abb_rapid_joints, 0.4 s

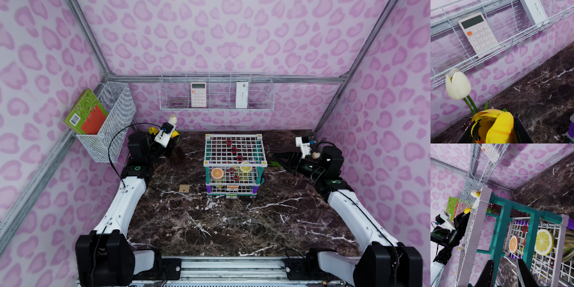R joints -2 71 47 6 -56 53, 345 -177 279, 56 81 -18, 21 -35 -91, 21. L joints 2 77 61 3 27 26, 435 239 312, 87 -43 -22, -48 -82 -32, 30. Camera -81 59 886, 63 1 -77, 0 -100 -1
T_ROB_R: MoveAbsJ [-2.4,70.6,47.1,6.4,-56.4,53.2], vmax, fine, tool0;
T_ROB_R: g_MoveTo 21.3;
T_ROB_L: MoveAbsJ [1.5,77.3,60.8,2.9,27.0,25.9], vmax, fine, tool0;
T_ROB_L: g_MoveTo 30.0;

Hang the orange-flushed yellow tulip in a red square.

T_ROB_R: g_MoveTo 21.6;
T_ROB_L: MoveAbsJ [-0.5,73.9,70.8,-12.3,24.5,25.2], vmax, fine, tool0;
T_ROB_L: g_MoveTo 24.3;
